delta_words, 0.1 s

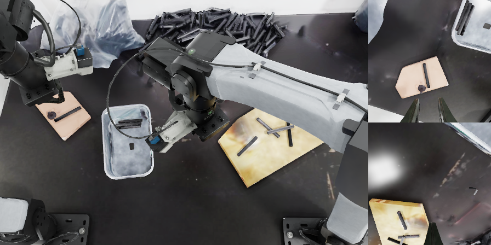R 21 606 237, 2 100 -1, -59 2 81, 0. L -284 582 307, 12 99 6, 42 1 -91, 26. Camera 706, -2 92 38, 100 2 0

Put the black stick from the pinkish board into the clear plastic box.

R right 26 down 4 away 4 tipaway 1 ccw 1 tipleft 1 L down 1 near 3 tipaway 0 close 1
